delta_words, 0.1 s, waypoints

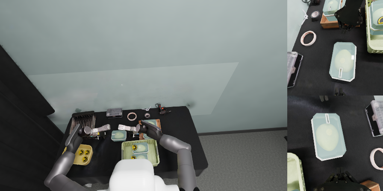R -175 1191 622, -51 80 33, 17 -28 94, 0. L -364 1184 615, 49 79 36, 24 27 -93, 0. Camera 1283, -3 75 67, 100 3 0

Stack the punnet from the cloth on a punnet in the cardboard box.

R up 1 away 1 tipaway 0 L right 7 down 5 away 5 tipaway 1 cw 2 tipleft 1
